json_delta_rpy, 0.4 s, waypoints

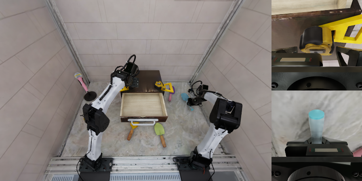R 432 -434 41, 31 7 -95, -12 99 4, 23. L 489 91 255, 60 -7 -79, 11 99 0, 85. Camera -51 60 811, 64 -1 -77, -1 -100 0

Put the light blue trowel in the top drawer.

{"right": {"position": {"x": -4.9, "y": -1.3, "z": 97.5}, "rotation": {"roll": -1.5, "pitch": -3.0, "yaw": 2.9}, "grip": 0.00}, "left": {"position": {"x": -22.7, "y": 6.5, "z": 26.4}, "rotation": {"roll": 0.3, "pitch": 0.5, "yaw": 0.0}, "grip": 0.93}}
